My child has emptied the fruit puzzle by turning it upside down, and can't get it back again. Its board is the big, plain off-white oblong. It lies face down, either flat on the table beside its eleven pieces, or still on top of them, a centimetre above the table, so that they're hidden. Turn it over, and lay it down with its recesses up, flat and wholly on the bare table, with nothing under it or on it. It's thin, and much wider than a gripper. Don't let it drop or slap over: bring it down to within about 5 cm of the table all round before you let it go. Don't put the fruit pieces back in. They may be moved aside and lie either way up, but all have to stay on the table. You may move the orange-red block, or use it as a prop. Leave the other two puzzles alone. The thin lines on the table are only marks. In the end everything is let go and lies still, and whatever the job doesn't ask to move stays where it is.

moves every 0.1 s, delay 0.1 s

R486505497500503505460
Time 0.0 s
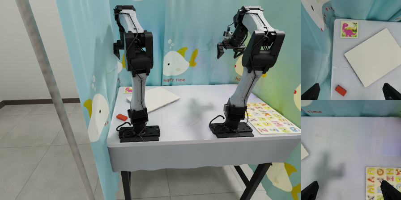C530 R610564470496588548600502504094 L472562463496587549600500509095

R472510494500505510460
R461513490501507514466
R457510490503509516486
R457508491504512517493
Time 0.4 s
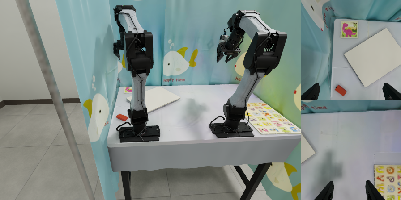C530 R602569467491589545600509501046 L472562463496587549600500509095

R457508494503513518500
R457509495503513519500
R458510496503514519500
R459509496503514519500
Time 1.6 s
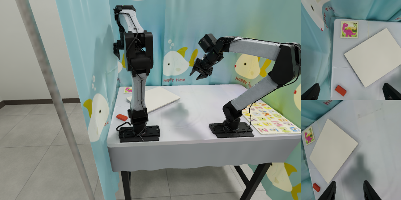C530 R561588455465579549583551477042 L472562463496587549600500509095

R462509503505516520500
R462508504505516521500
R462508505505516521500
R462510505505516521500
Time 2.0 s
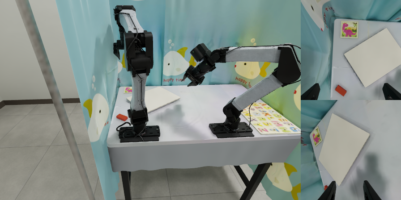C530 R548597452458573554570564469042 L472562463496587549600500509095

R462513505505516521500
R463514505505516522500
R464513506505516522500
R466513506505516523500
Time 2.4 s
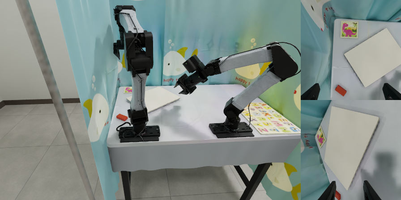C530 R537608449454567559557573462042 L472562463496587549600500509095

R467514506505515524500
R473508507505513522500
R477506508505511519500
R479502508505509517500
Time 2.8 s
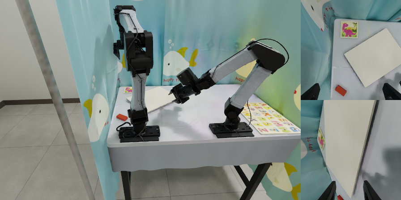C530 R530617449452560564543580458042 L472562463496587549600500509095

R482504506505508514500
R487506504504506510500
R490503504504504508500
R493501504503503506500
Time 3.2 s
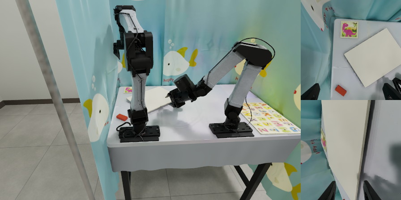C530 R526622449450555567535583457042 L472562463496587549600500509095

R494502504503503505500
R496503503503502504500
R497505502502502502500
R498504501502502502500
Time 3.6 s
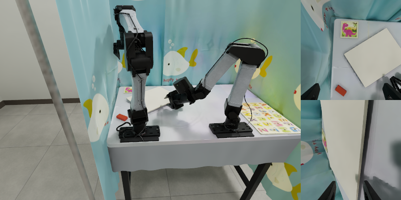C530 R525625450449553568532585458042 L472562463496587549600500509095

R498501502502502502500
R499501501502502502500
R500502501
hold
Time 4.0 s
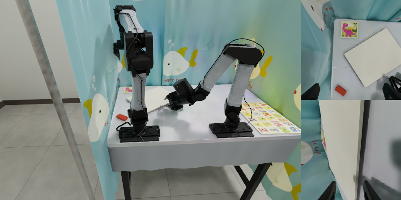C530 R524626450449552568531585458042 L472562463496587549600500509095

hold
hold
hold
hold
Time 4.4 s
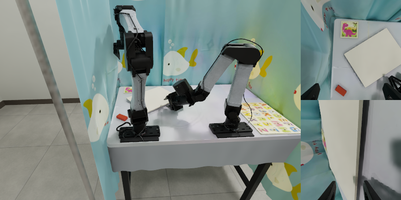C530 R524626450449551569530586458042 L472562463496587549600500509095

hold
hold
hold
hold
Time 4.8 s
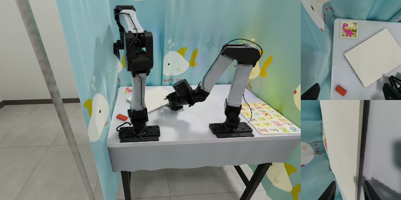C530 R524626450450551570529586459042 L472562463496587549600500509095

hold
R496508505503500502500
R492515510506500504500
R489513515506500504500
R485499520506500505500
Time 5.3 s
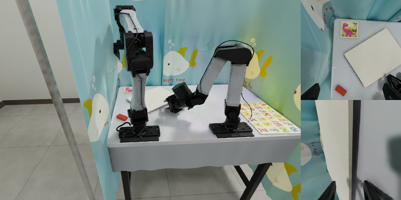C530 R522630451449547572526588461042 L472562463496587549600500509095

R487498519
R485499519
R489502511500497498500
R493504504500497498500
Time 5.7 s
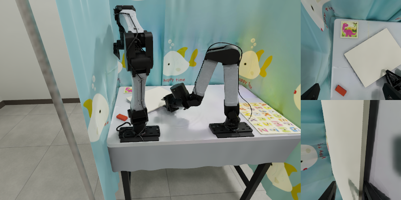C530 R520630456449544574524590463042 L472562463496587549600500509095

R497498499500497498486
R498492498500497498486
R497480501500497499477
R495466504500497500484
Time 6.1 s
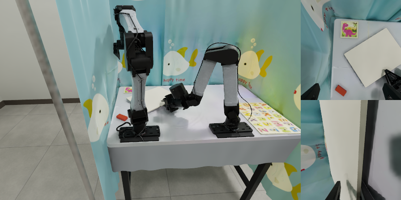C530 R520630456450546573527589462021 L472562463496587549600500509095

R490452509501498501479
R485447513501498501487
R488457513500498499491
R495477510497498495494
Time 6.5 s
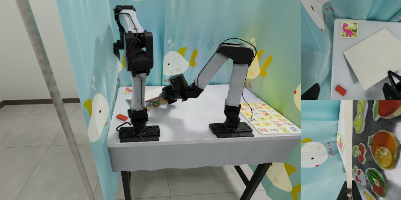C530 R515613460447540575521592466006 L472562463496587549600500509095

R501494504496498494495
R500495503498498496495
R501497502499498497495
R501497501499498497495
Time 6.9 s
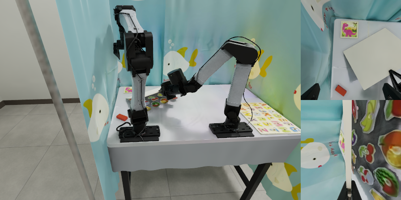C530 R515612461448543574523590464006 L472562463496587549600500509095

R501497501499498497495
R501497501499498497495
R501498501500498497495
hold
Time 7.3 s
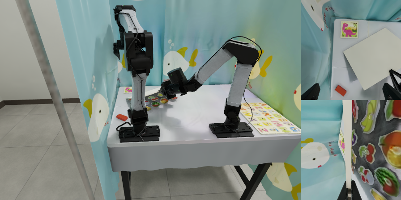C530 R515611461448544573524590463006 L472562463496587549600500509095

hold
hold
hold
hold
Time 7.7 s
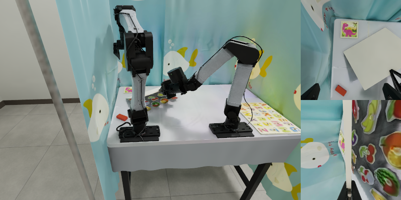C530 R515611461448544573525590463006 L472562463496587549600500509095

hold
hold
R510481501495505496495
R519460503489511493495
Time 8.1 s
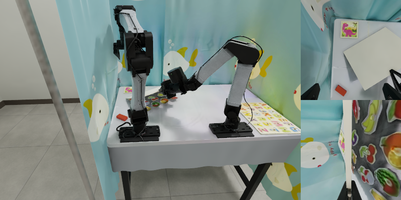C530 R515610461448545572527589463006 L472562463496587549600500509095

R531444504485516492495
R540438506484521494495
R551442507485522494495
R558450505486522492495
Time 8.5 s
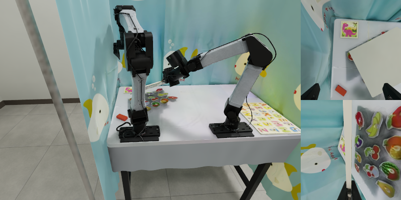C530 R523590462461560570531580448006 L472562463496587549600500509095

R564456504487520491495
R566457502489519491495
R560462501491517495495
R552467500493515499495
